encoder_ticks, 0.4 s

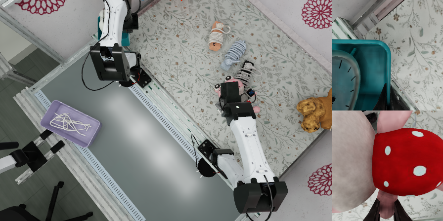R joints 50 70 49 -57 18 53, 184 -157 101, 38 -5 -92, -7 -100 2, 19. L joints 46 55 48 -75 -6 -5, 91 425 125, 3 18 -98, 79 -61 -9, 3. Camera -120 -74 864, 11 13 -99, 74 -67 0
2622,2842,2604,1402,2253,2651,19,2575,2669,2593,1192,1976,1987,3

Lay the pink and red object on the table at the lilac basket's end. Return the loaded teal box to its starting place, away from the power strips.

2862,2778,2590,1410,2247,2561,0,2959,2648,2605,1186,1983,2052,0
